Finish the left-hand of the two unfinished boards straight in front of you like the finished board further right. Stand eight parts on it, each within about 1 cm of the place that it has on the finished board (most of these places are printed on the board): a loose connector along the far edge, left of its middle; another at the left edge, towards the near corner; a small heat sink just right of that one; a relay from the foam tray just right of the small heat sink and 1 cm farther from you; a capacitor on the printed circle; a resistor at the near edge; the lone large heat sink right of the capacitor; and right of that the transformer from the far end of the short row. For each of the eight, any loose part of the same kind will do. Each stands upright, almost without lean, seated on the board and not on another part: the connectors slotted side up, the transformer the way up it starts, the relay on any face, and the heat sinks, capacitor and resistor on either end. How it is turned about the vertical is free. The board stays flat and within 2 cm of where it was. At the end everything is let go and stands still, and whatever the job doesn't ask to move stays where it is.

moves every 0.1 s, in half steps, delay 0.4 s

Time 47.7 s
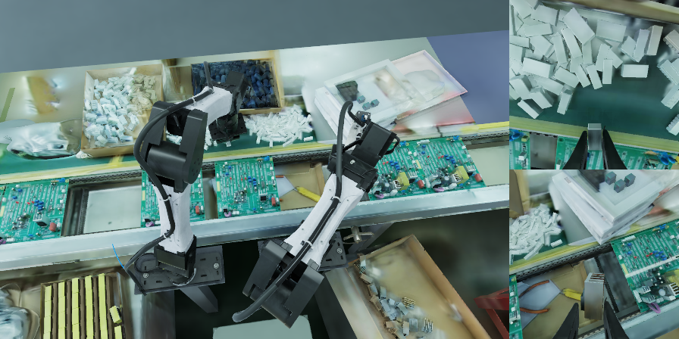C561 R562679362513572568598501480021 L483709391495598521596498528012

L496526481494500501490
L502524482494502499490
L502522480492504497490
L502522480492504497490
L502520480492502497490
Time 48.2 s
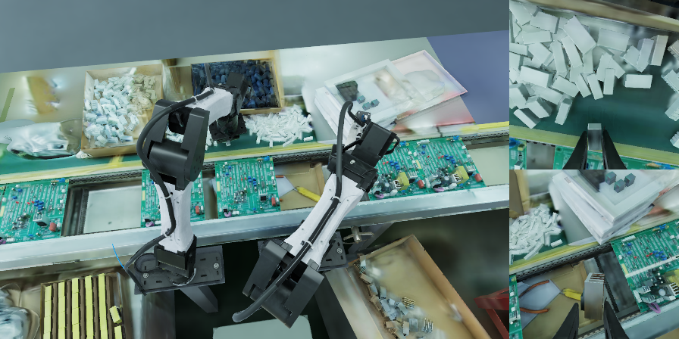C561 R562679362513572568598501480021 L482711393494597522596499529012

L502518482494502497490
L502516482494502497490
L502516480494502499490
L502516480494502499490
L502516480494502499490
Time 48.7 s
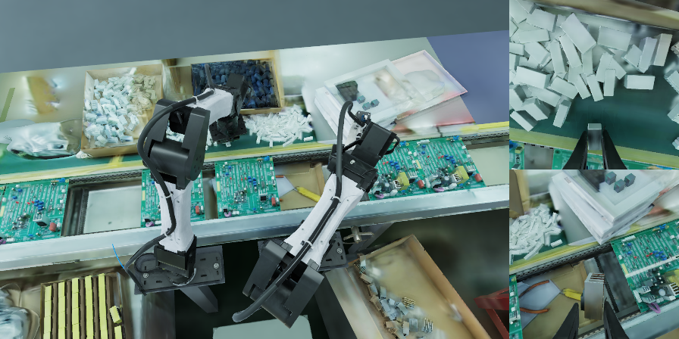C561 R562679362513572568598501480021 L482711393495597522596499529012

L502516480492502499490
L502516480494502499490
L502516480494502497490
L502516480494502499490
L502514482494502499490
L502514482494502497490
L502514482494502497490
L502514482494502497490
L502514482494502497490
L502514482494502497490
L502510486
L503504492
L502500496
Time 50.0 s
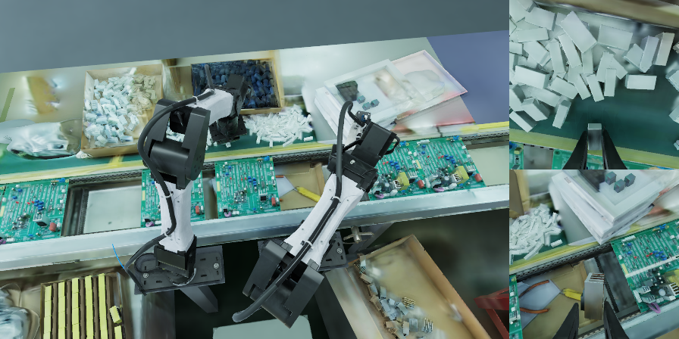C561 R562679362513572568598501480021 L482712392495598521596499529012

hold
hold
L500498500500502500514
L500500500500502500507
hold
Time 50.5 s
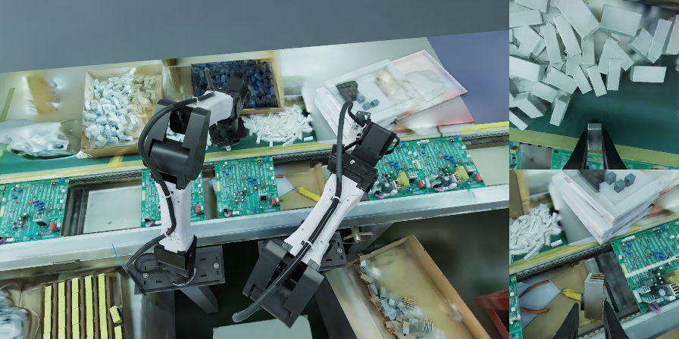C561 R562679362513572568598501480021 L483714390496598519596498529012

hold
hold
hold
hold
L503470508506500499500
L506440517510500497500
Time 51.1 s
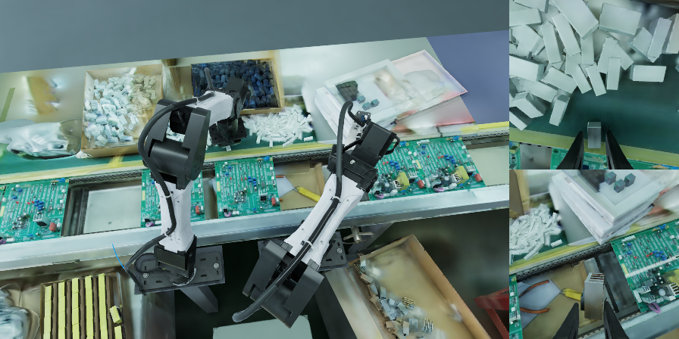C561 R562679362513572568598501480021 L483714390496598519596498529019

L508426515510500497500
L514410518514500498500
L512426514530500504500
L507448505539498511500
L501466492550496518500
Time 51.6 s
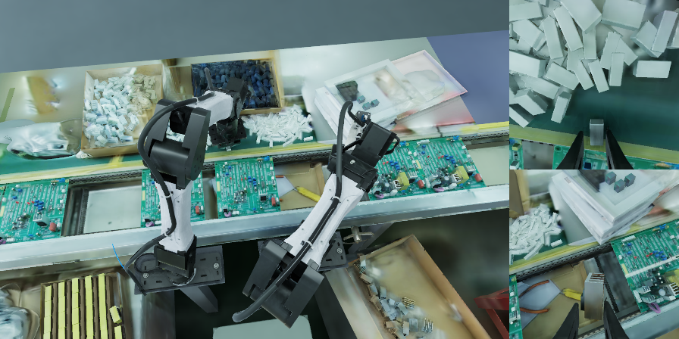C561 R562679362513572568598501480021 L482712389495598517596500528019

L498474484558494523500
L494470481565492526500
L490464481569490527500
L484466480565488528509
L478472479559488530509
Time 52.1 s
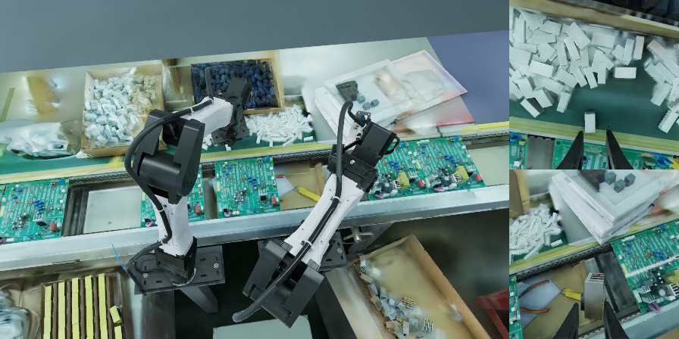C561 R562679362513572568598501480021 L484706390494592538596495526019

L476486481551488531505
L474496481542488532500
L478494483537490529500
L480500483529490528500
L480510496516494520500
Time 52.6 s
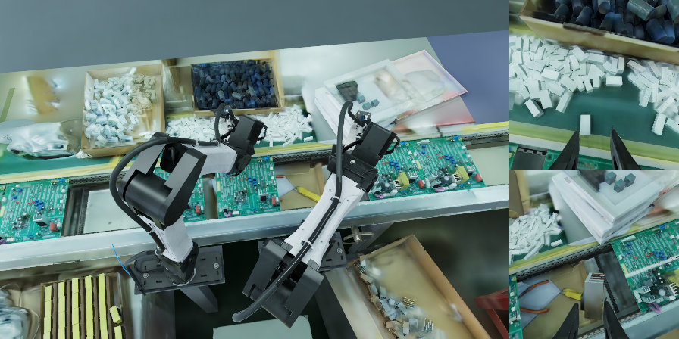C561 R562679362513572568598501480021 L486704388485565574597494525027

L483520508506496515500
L488518513501498510500
L493512511501498508500
L495502509
L497498506
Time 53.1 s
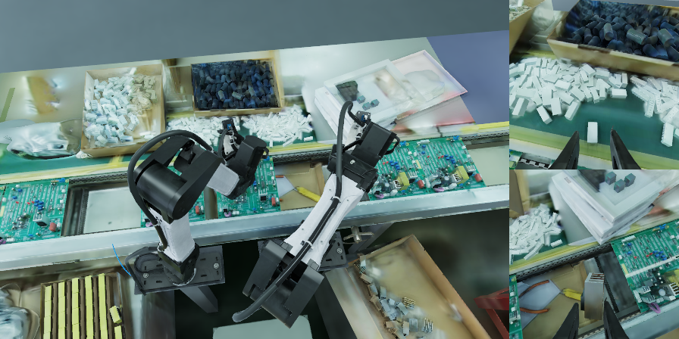C561 R562679362513572568598501480021 L484704387477544587596497527027

L497496506
L497494506
L497494506
L498494504
L500494504
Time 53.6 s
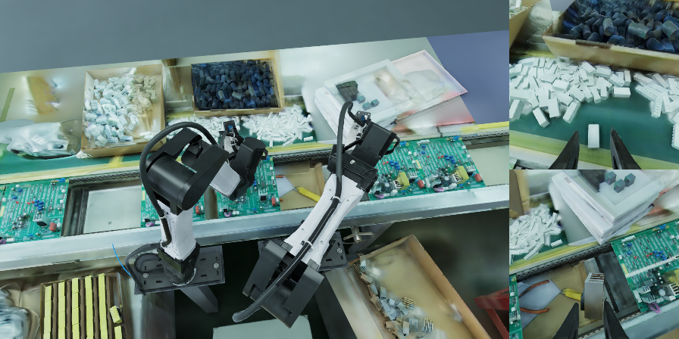C561 R562679362513572568598501480021 L484707388476543587597500526027

L500494504
L500494504
L500494504
L500494504
L500494504
L500494504
L500494504
L501496504
L503496504
L503496504
L503496504
